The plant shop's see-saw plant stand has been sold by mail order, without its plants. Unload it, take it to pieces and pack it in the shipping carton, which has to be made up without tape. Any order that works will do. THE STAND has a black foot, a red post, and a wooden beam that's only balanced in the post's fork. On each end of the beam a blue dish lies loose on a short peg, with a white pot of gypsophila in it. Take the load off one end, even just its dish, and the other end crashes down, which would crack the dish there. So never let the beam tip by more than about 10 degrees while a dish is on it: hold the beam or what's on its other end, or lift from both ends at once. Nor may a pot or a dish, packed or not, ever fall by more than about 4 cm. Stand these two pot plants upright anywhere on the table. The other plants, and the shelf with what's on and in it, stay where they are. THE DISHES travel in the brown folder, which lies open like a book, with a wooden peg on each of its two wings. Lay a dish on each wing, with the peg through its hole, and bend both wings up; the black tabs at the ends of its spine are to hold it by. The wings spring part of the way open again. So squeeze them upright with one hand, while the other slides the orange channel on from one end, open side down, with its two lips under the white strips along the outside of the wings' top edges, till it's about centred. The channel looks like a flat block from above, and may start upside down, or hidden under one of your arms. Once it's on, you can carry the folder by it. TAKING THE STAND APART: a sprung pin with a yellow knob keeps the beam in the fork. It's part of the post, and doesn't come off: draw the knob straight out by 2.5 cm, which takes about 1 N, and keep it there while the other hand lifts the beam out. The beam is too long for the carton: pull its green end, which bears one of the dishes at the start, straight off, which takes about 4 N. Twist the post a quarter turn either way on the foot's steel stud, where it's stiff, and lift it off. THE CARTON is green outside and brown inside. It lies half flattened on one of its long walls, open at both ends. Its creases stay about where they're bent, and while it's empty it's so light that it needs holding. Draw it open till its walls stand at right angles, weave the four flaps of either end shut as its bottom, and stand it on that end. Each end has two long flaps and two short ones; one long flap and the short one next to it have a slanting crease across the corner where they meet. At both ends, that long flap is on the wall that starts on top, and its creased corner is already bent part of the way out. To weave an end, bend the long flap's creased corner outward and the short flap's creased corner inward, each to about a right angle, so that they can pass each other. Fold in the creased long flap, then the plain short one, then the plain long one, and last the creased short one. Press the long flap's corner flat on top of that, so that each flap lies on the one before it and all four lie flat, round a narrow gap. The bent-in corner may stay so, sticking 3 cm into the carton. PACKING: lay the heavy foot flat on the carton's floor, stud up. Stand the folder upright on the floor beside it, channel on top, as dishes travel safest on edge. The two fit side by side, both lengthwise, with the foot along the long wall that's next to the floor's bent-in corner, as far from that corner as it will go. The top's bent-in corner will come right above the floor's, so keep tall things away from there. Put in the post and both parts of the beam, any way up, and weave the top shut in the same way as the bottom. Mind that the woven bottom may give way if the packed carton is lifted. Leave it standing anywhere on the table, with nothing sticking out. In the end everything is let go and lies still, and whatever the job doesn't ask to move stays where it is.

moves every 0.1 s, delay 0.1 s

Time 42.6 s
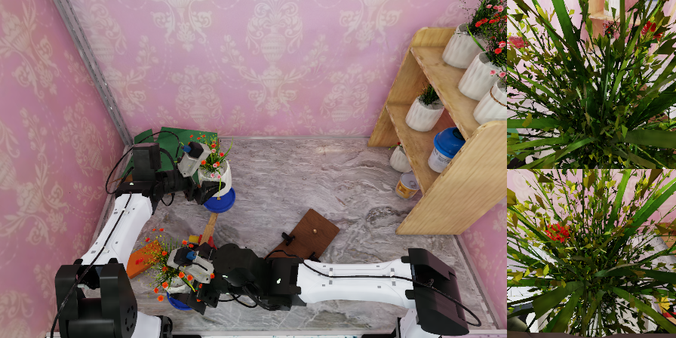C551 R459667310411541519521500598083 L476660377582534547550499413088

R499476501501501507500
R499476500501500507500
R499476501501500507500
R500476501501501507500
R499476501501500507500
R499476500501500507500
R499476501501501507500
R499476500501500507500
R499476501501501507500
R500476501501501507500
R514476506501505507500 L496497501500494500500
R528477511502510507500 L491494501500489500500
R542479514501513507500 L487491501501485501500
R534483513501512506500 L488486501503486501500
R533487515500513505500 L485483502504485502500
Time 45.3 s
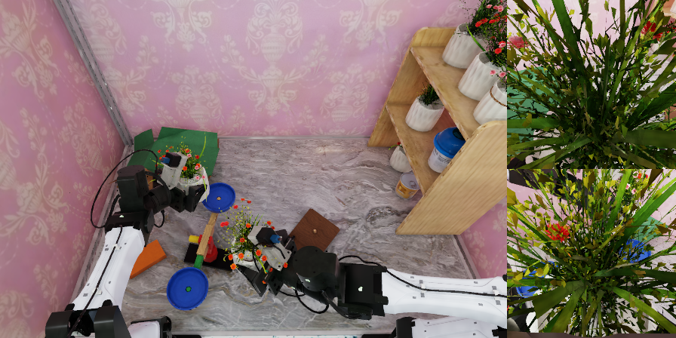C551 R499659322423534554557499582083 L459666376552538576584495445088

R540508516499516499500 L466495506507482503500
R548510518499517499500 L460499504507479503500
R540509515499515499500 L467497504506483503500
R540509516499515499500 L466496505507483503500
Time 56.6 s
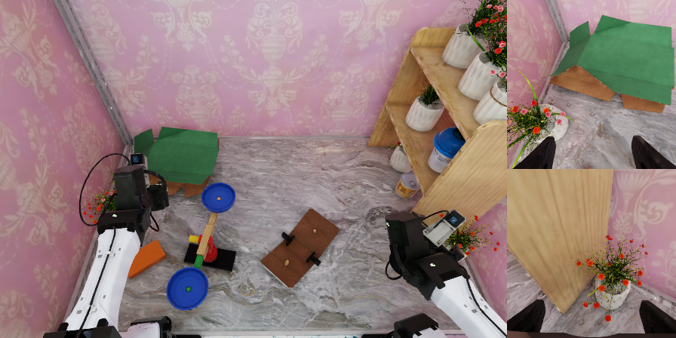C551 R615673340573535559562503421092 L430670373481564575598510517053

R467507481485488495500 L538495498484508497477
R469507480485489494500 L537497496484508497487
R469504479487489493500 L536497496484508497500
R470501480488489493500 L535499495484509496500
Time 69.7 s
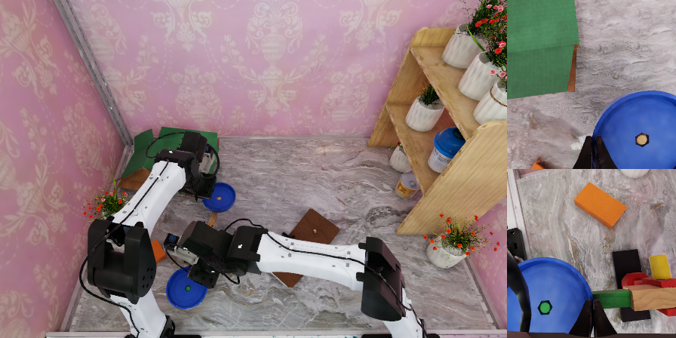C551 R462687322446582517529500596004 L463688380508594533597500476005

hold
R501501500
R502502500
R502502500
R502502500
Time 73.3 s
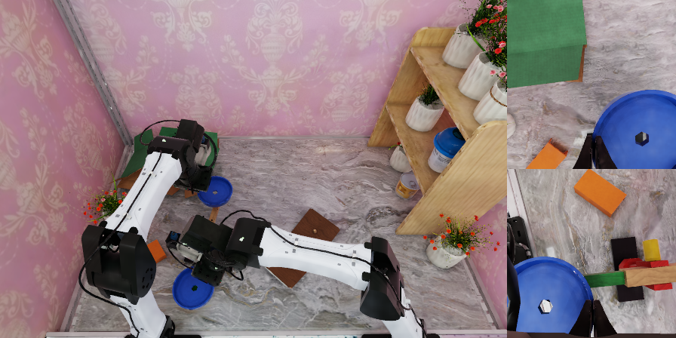C551 R467683321453587514529500596004 L461677378505595531597503476004

R499462499503500510497 L504488492501501496496
R498462499503500510497 L505489494501501496496
R497463499503500510497 L505488495502501496496
R497465499502500509497 L505488495502501496496
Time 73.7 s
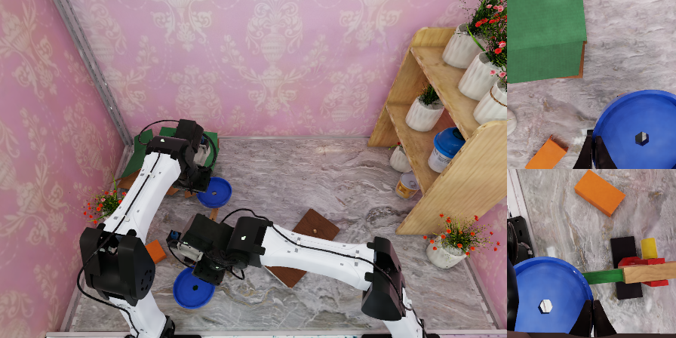C551 R468681321453587514529500596004 L461676377504595531597503476004

R497466499502500509497 L505488495502501496496
R497466499502500509497 L505488495502501496496
R497466500503500509497 L505488495502501496496
R496465500503500509497 L505488496502501496496
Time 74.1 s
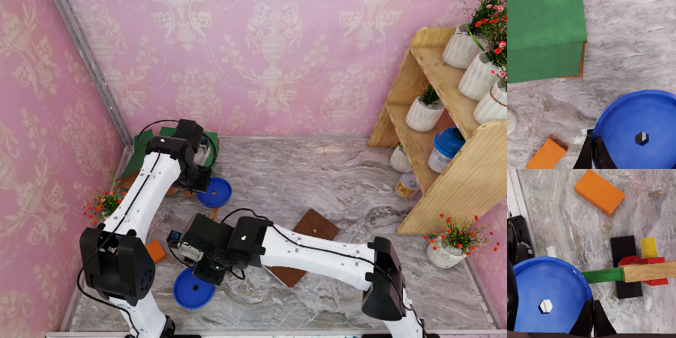C551 R468681321453587514529500596004 L461676377504595530597503476004

R496465500503500509497 L505488496502501496496
R496465500503500510497 L504489496502500496496
R496465500503500510497 L504490496502500497496
R495465500503500510497 L504491496502501497496
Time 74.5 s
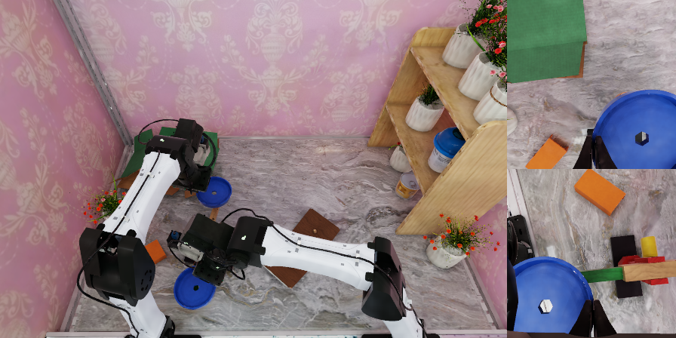C551 R468681321454587514529500596004 L461676376504595531597503476004

R495465500503500510497 L504491496502500497496
R495465500503500510497 L504491496502500497496
R496465500503500510497 L504491496502500497496
R495465500503500510497 L504491496502501497496
R495468500503500509497 L504491496502501497496
R495472500502500508497 L504492496501501497496
R495474500502500508497 L504495497501501497496
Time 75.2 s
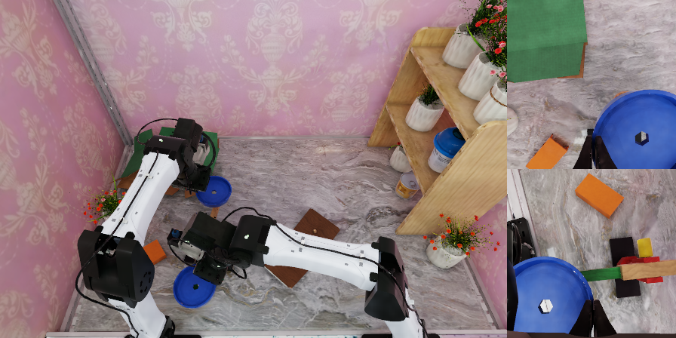C551 R468679321452587515529500596004 L461675376505595532597503477004

R495474500502500508497 L504496497500501497496
R495475500502500508497 L504496498501501497496
R495475500502500508497 L504496498501501497496
R509476506503500507497 L504496498501501497496
R523477512505500506497 L504496497501501497496
R534479516505500504497 L504496498501501497496
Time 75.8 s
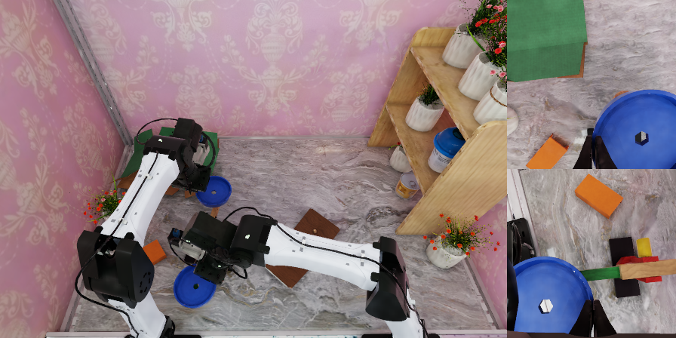C551 R470679321452587515530500595004 L461674376505595532597503477004

R536480519506499504497 L504497498
R533482519507498505497 L503499498
R533487516507497504497 L503500499
R533489515507497503497 L503499499
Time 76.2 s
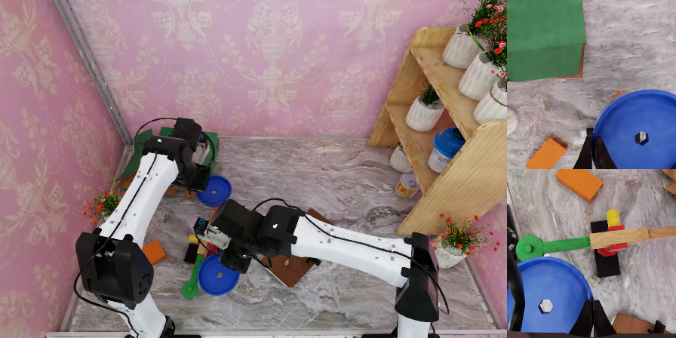C551 R486678329455587519532496595004 L461674376506594533597502476004

R532488516507497503497 L503500499
R532488516506497503497 L503500499
R533488516506496503497 L503500499
R534489515506496503497 L503499499
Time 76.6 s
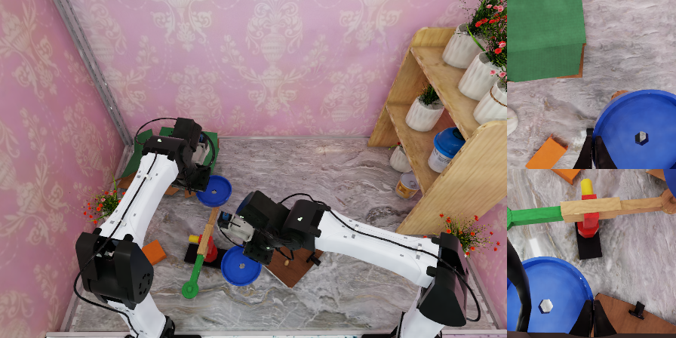C551 R499678335457587523533491594004 L461674376506594533597502476004

R533490514506495502497 L503499499
R533491513506495502497 L503500499
R533492514506495502497 L502500499
R533494513506495502497 L502500499
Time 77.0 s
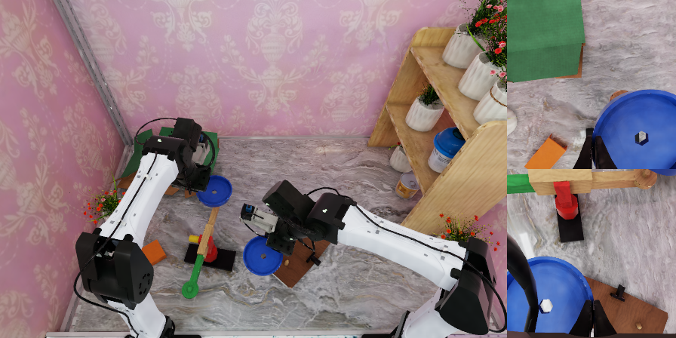C551 R511678340459588526532487594004 L461674376506594532597502476004

R533495513506495502497 L502499499
R532496513506495501497 L502499499
R530497513506495501497 L502500499
R529502513506494501497 L502500499
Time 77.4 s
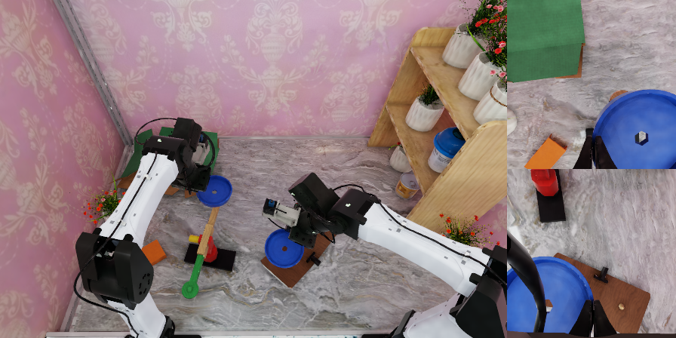C551 R526680346463588530532482593004 L461674376506594532597502476004

R529508512506494501497 L502499499
R526510511506494501497 L502499499
R523513511507494501497 L502499499
R520514512507494502497 L502499499
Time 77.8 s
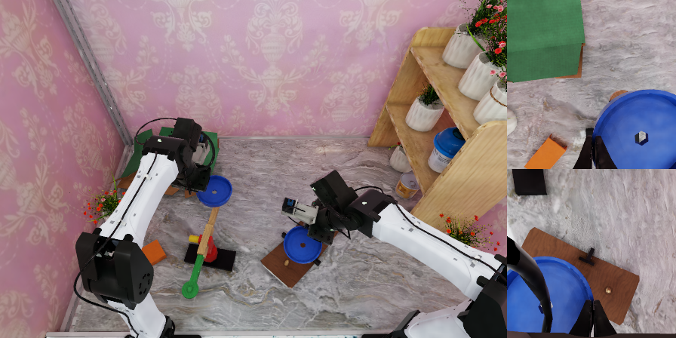C551 R538686351466589531531479593004 L461674376506594532597502476004

R519514512507494502497 L502499499
R510507510507494503497 L502500499
R506503509507494503497
R503501508507495504497
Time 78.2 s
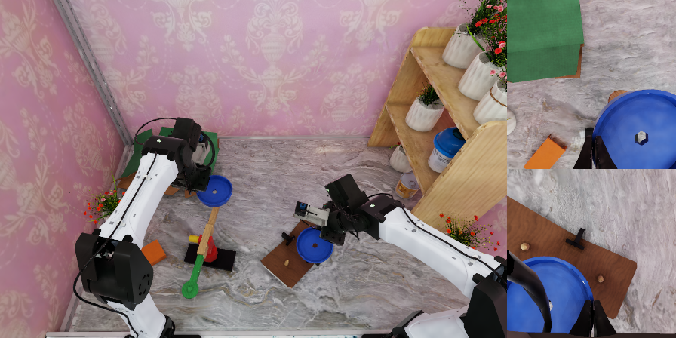C551 R546693353468589533529476593004 L462673376507594533597501476004

R505502507506496504497
R505502506505496503497
R502500505505496503497
R500499504505496503497
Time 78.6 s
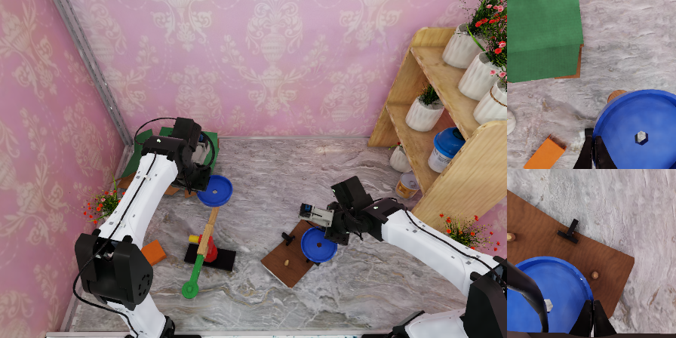C551 R550696355468588535528474592004 L462673376507594533597501476004

R499499504504496503497
R500499503504497503497
R500499503504497503497
R500500502503497503497
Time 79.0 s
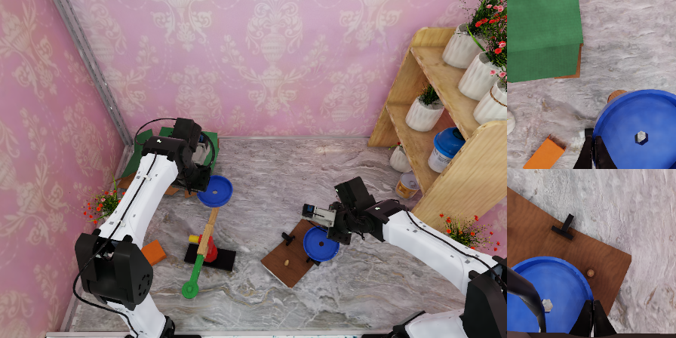C551 R552698357468588536528472592004 L462673376507594533597501476004

R498498501503497504497
R495495501503497504497
R494495500503497504497
R494494500503497503497
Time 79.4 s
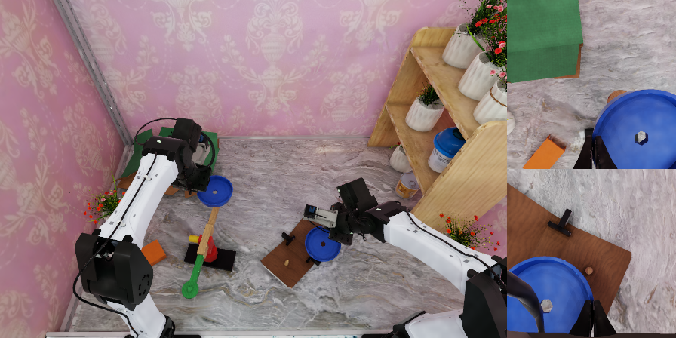C551 R553699357468587536528472592004 L462673376507594533597501476004

R494494500502497503497
R494494499502497503497
R494495499502497503497
R494494499502498503497
R494495499502498503497
R494495499502498503497
R494495499502498503497
R494495499502498503497
R495495499502498503497
R495495499502498503497
R494495499502498503497
R494495499502497503497
R494495499502497503497
R494495499502498503497
R494495499502498503497
R494495499502498503497
R495495499502498503497
R495494500502498503497
R494495499502498503497
R494495499502498503497
R494495499502498503497
R495495499502498503497
R495494499502498503497
R495495499502498503497
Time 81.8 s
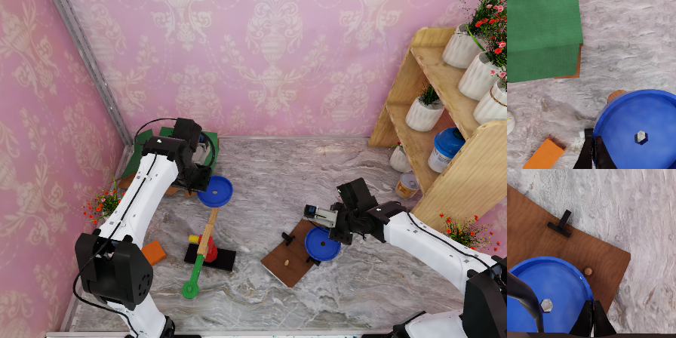C551 R552698357467587537527471592004 L462673376507594533597501476004

R495495499502498503497
R495496499501498503497
R496496499501498503497
R493497510501498503497
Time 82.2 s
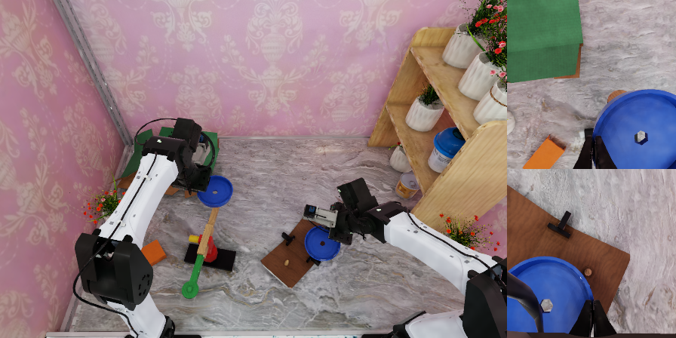C551 R552698357467587537527471592004 L462673376507594533597501476004

R492498521501498502497
R490499529501498502497
R489498533502498502497
R489496528503498503497
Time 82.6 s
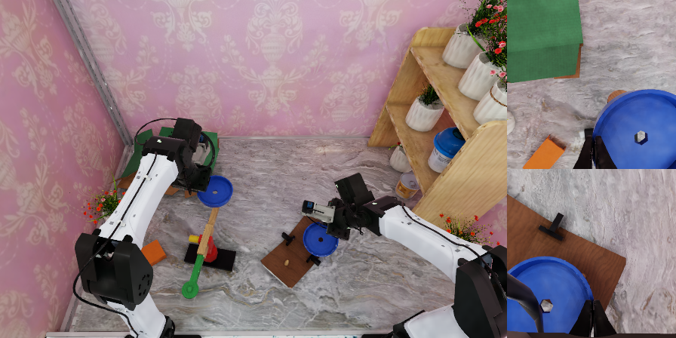C551 R551700362467587536527472592004 L462673376507594533597501476004

R491497523503498503497
R492498519502498503497
R493500517502498502497
R493499515502498502497
